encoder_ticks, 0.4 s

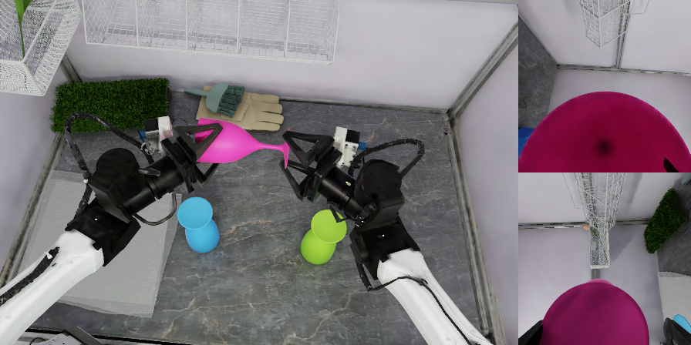R joints 21 79 54 23 -33 90, 373 -67 323, 59 81 -3, -4 -1 -100, 90. L joints -24 76 53 20 22 -90, 372 67 333, 68 -73 -3, 4 -1 100, 79. Camera 14 -29 913, 47 2 -88, 8 -100 2
2287,2948,2662,2309,1668,3070,90,1772,2911,2656,2277,2297,1024,79

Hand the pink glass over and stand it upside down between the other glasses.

2284,2951,2676,2304,1661,3075,91,1774,2912,2656,2284,2295,1025,67
